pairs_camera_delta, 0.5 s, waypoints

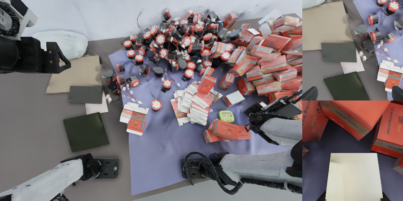R 523 57 561, 62 -14 77, 59 73 -35, 51. L -278 -99 313, 0 -9 100, 100 0 0, 94. Camera 561, 0 -41 -91

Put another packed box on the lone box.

R: position x=-12 y=+3 z=-31 rotation rx=+0.1 ry=-0.6 rz=+0.3 grip=-5 | L: position x=+0 y=+0 z=+0
